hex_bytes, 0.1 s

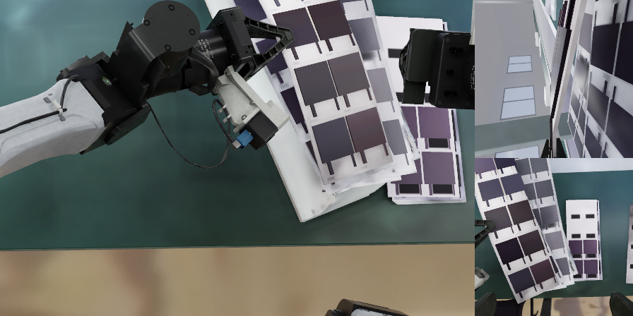R 340 710 295, -1 89 46, 100 0 1, 92. L 207 864 375, 92 17 36, -16 98 -6, 3. Camera 1021, 17 95 25, 98 -17 0

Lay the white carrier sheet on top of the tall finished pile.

8008008008008008000008027FB7F8800800800FFF
